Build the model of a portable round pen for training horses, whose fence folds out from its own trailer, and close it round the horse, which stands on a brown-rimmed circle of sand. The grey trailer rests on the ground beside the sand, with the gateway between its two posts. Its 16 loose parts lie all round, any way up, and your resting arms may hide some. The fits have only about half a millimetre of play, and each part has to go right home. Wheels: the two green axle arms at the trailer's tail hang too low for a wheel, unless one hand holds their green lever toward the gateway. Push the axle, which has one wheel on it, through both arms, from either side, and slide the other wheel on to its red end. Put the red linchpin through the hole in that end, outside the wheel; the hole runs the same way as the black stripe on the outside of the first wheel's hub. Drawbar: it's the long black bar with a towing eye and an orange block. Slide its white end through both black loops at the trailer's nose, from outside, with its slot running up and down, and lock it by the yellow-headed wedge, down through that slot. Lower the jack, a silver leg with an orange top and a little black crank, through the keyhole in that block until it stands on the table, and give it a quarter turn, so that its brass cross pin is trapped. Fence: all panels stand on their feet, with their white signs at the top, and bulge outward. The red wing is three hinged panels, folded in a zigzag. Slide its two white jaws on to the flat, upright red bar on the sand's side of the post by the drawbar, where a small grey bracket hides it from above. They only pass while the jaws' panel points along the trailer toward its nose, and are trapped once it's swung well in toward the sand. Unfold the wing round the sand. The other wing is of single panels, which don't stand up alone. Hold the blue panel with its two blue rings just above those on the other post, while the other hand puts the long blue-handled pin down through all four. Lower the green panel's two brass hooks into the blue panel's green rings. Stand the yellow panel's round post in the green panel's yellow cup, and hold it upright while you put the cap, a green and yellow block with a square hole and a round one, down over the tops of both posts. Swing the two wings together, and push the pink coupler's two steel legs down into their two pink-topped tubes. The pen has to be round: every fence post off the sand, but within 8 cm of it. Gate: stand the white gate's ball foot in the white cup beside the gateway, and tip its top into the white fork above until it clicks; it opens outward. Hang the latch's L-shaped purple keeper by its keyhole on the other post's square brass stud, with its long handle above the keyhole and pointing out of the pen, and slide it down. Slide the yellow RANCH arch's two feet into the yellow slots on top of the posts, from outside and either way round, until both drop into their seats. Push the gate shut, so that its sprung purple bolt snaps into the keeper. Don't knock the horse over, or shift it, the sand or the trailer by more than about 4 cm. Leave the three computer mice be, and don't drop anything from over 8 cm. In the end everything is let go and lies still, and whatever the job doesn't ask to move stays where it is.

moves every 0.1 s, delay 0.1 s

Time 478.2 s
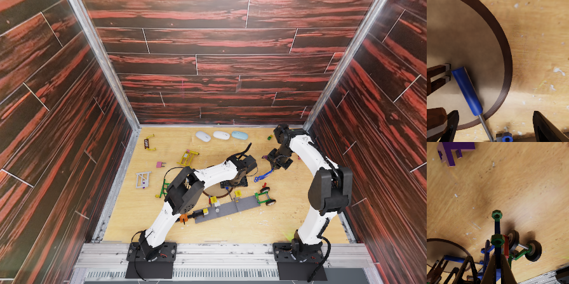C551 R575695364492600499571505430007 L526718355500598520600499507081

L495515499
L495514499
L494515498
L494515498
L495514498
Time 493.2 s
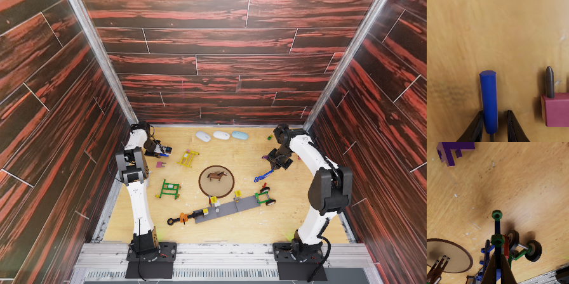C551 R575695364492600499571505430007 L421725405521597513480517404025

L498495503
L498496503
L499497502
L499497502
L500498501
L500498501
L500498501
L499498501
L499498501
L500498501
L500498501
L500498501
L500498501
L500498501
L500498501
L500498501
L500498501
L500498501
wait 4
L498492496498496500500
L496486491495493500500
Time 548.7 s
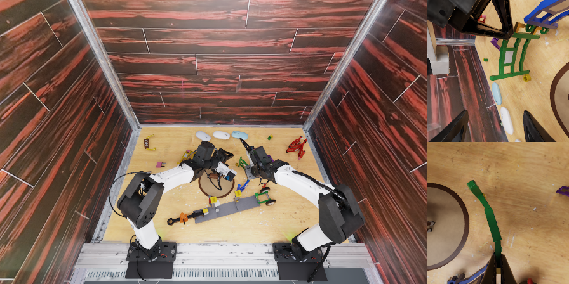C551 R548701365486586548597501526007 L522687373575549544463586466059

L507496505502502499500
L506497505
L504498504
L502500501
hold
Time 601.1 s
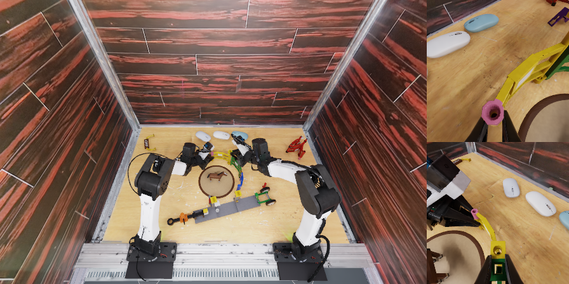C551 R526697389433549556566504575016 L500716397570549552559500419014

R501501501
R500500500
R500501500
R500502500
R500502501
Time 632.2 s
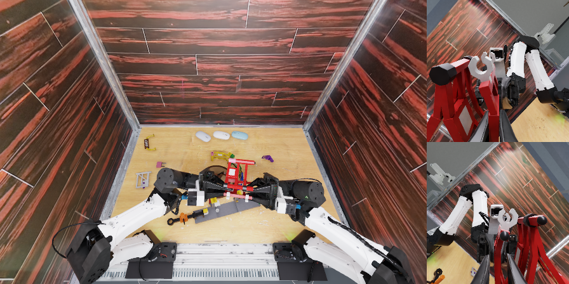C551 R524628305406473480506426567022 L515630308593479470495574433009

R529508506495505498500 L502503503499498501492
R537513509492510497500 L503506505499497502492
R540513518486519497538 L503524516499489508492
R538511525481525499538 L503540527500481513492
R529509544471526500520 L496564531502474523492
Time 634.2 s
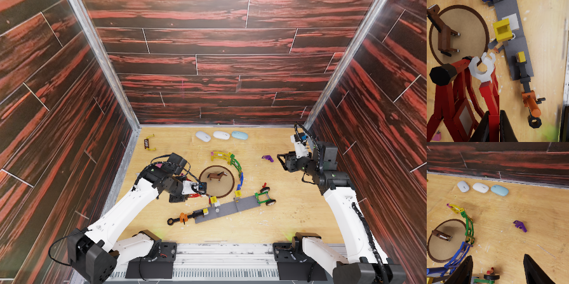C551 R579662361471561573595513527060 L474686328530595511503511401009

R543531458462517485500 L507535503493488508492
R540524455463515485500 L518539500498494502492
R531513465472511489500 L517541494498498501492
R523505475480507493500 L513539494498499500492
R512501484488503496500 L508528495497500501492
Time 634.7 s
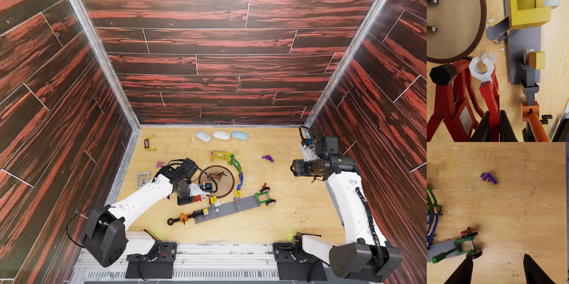C551 R594671350497589545600503502060 L477702328519598506515503401009

R505499490494501499500 L505521493497501502492
R500499494497499500500 L503511494497501502492
R499498497 L500507494
R498497498 L497504494
R498497499 L497503493
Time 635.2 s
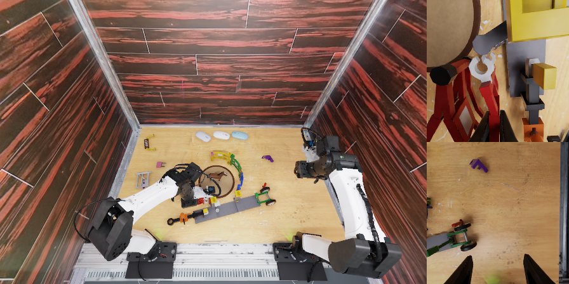C551 R597671347501593538600500499060 L479708328519598505515502401009

R498497499 L496503493497501502492
R498498500 L496503493497501502492
L496503493497501502492
L496503493497501502492
L497503494
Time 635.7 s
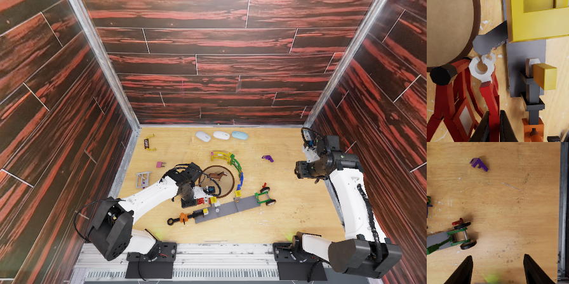C551 R597671346501593538600499500060 L479708328519598504515501401009

L498502495
L499501497
hold
hold
hold
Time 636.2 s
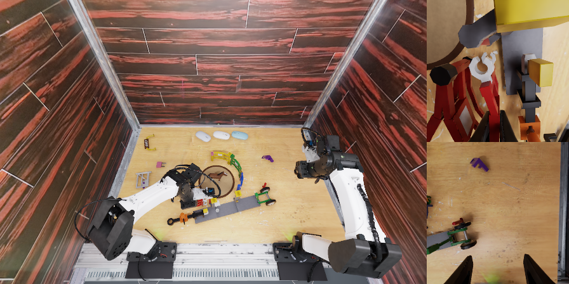C551 R597671346500593538600500500060 L478709327517599502515499401009

hold
L502499501
L503499501
L503500501
L504500502
L505499503
L505499504
L506498505
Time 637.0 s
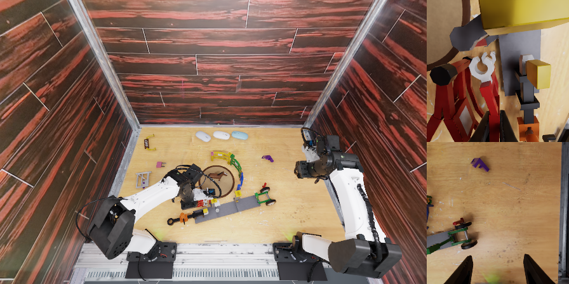C551 R597671346500593538600500500060 L479709326516599501514499401009

L507498505
L506498505
L506498505
L500500500500500500492
hold
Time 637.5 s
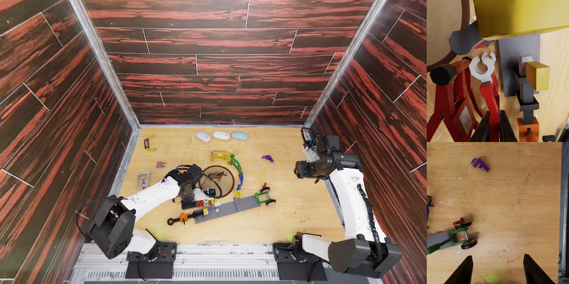C551 R597671346500593538600500500060 L479709326516599501513499401009

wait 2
L499499501500499500492
L498499503501498499492
L498498503
L499498504502498498492
L501498503
L502498503
L503498503
L504498503
L504498504
L505498505
L505498505
L505498505
L505498505
L504498505
L504498504
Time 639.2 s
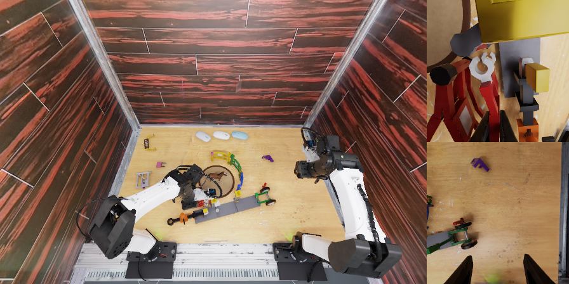C551 R597671346500593538600500500060 L479709326517599502514499401009

L503498504
L502498503
L501498502
L501498501
L501498501
L501498501
L501499501
L501499501
hold
L501499501
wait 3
L501500501
L501500501
L502500501
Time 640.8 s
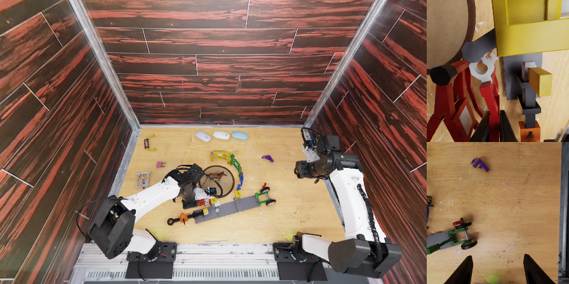C551 R597671346500593538600500500060 L480709327518598503515500401009

hold
L502500500
hold
L502500501
L502500501
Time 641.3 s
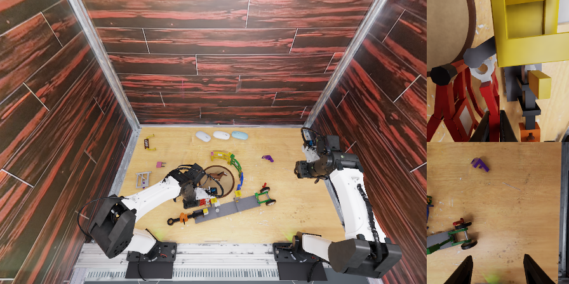C551 R597671346500593538600500500060 L481709327518598503515500401009

L503501501
L505500502
L505500502
L505500501
L504501501
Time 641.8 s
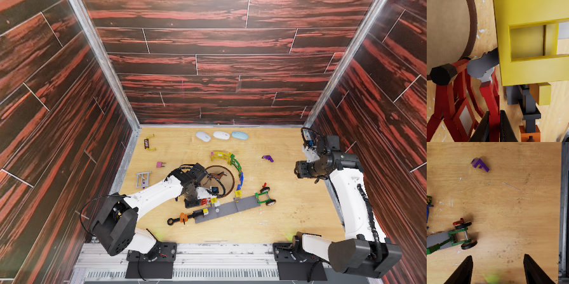C551 R597671346500593538600500500060 L483709328518598503515500401009

L503501500
L502501501
L502500501
L502499501
L502499501
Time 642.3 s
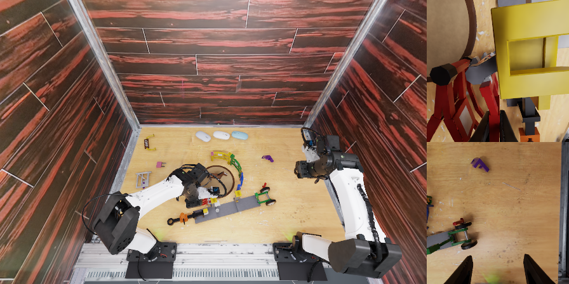C551 R597671346500593538600500500060 L484709328517598503515500401009

L501499501
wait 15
L500500503500502500492
L499501505500504500492
L498501506500507500492
L499501506501510499492
L499501507500511499492
L499501507500512499492
L500502506500511499492
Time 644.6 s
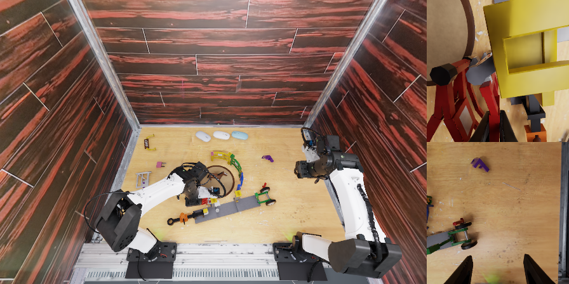C551 R597671346500593538600500500060 L483709329516599501506500400009

L500503506500510498492
L500503505500507498492
L500504503500504498492
L501503502
L501503501
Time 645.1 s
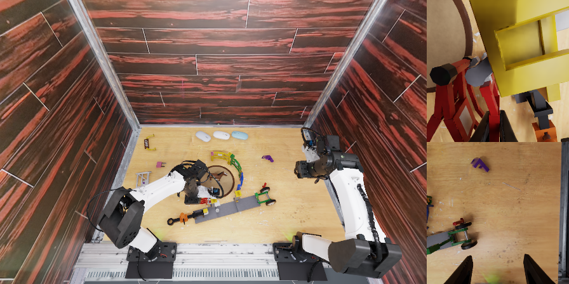C551 R597671346500593538600500500060 L483709330516599500497500400009

L501503501
L501503501
L501503501
L501503501
L501503501
L501503501
L501502501
L501502501
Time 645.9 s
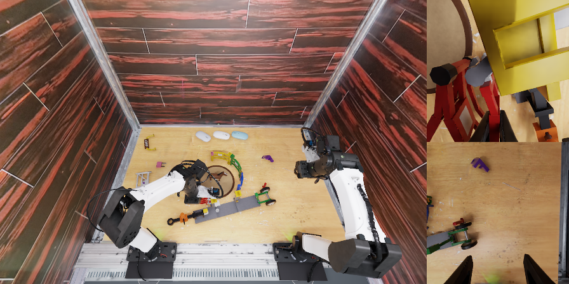C551 R597671346500593538600500500060 L483710331517599499495500400009

L501502501
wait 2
L500502501500500500514
L501501501500500500514
L500501501500500500512
L494502494497500503500
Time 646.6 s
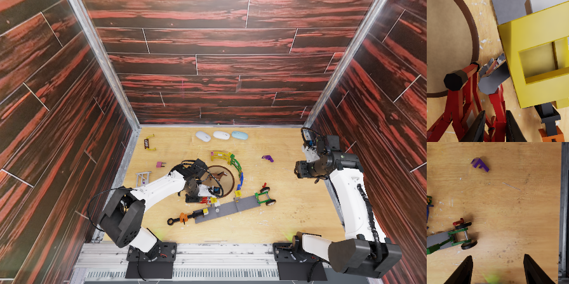C551 R597671346500593538600500500060 L485710333521598502495503400021

L492502491497500504500
L491502491496500504500
L491502491497500504500
L492502492497500504500
L493501493497500503500
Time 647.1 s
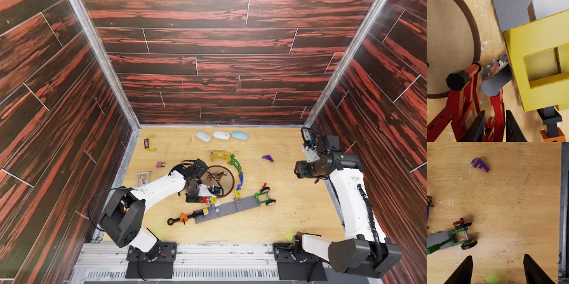C551 R597671346500593538600500500060 L485710333521598502495503400021

L495501496
L496500498
hold
hold
hold
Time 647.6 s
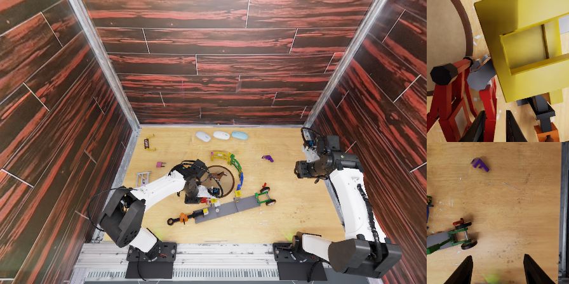C551 R597671346500593538600500500060 L484710331518598499495500400021

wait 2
L496492497499501502500
L491485492497501503500
L490470495498505503500
L491455500501509503500
L495453518506522503524
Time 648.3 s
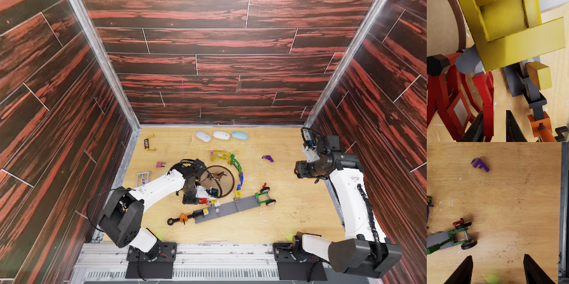C551 R597671346500593538600500500060 L481707330514599496494497400021

L495460531508533505524
L492483546508545509513
L490504556506552513500
L490517551502544513500
L492517544500533510500
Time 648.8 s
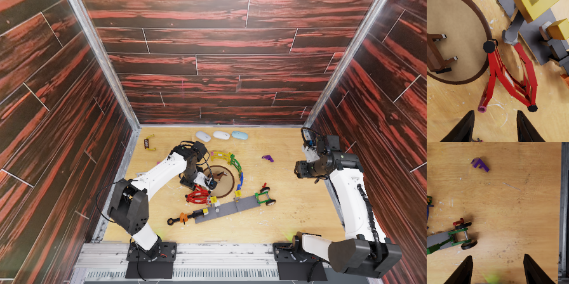C551 R597671346500593538600500500060 L479697346507600501454504411045

L496508525501521505500
L498500512501512502500
L500497504501507501500
L502496503501504500500
L502496503
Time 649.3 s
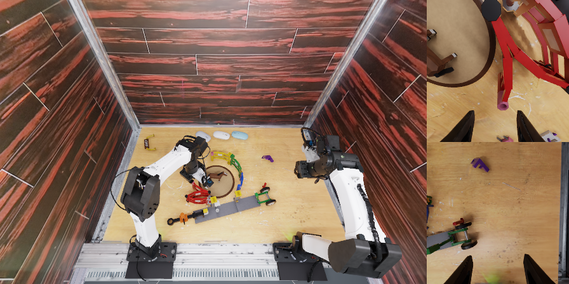C551 R597671346500593538600500500060 L477702354500600500436500423045

L502496503
L502497502
L501499501
L501500499
hold
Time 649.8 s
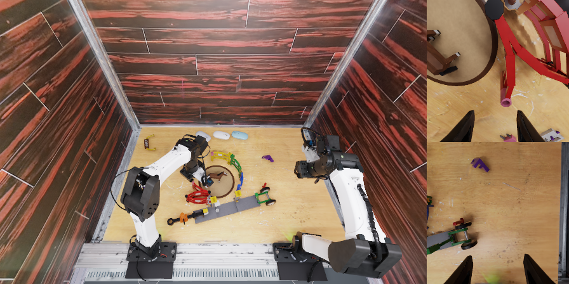C551 R597671346500593538600500500060 L478701355501600501435501424045

hold
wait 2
L499504498499496500500
L496506496499492500500
L495508494499490499500
L493510492499490499500
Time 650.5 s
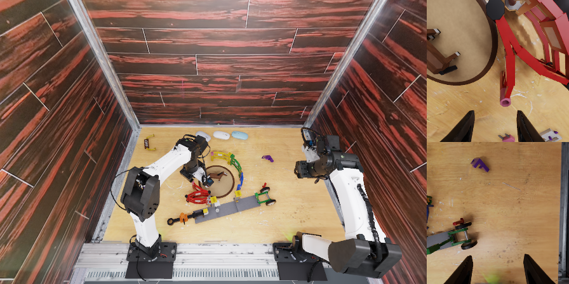C551 R597671346500593538600500500060 L477701355500600501437501423045

L494509494500492499500
L497506498502495498500
L500504501503497498500
L500504502503497498500
L500504502503498498500
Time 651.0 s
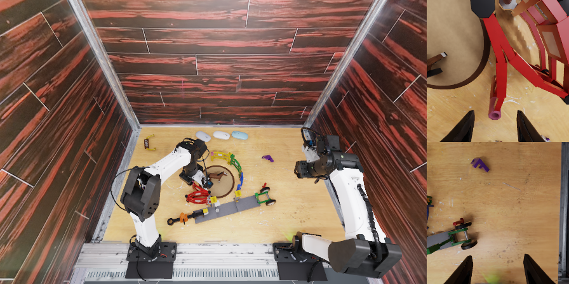C551 R597671346500593538600500500060 L476705353499600498441498419045

L500505501502498498500
L499507500502498498500
L500508500502498498500
L500509500502498498500
L500508501502498498500
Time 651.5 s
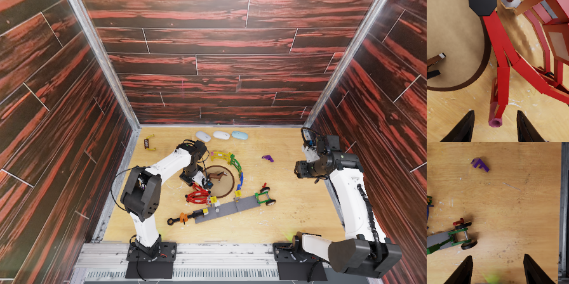C551 R597671346500593538600500500060 L476707353499600499441498419045

L500508501
L499509500
L499508499
L499506499
L499504500
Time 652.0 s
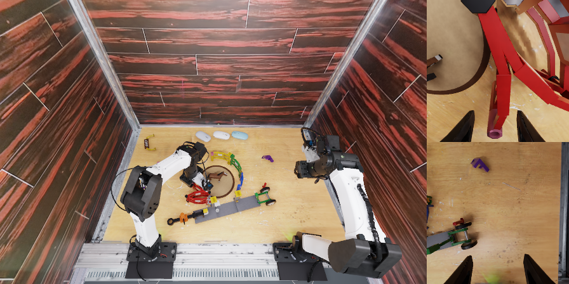C551 R597671346500593538600500500060 L476710353500600499441499419045

L499503500
L499503499
hold
hold
L501497501
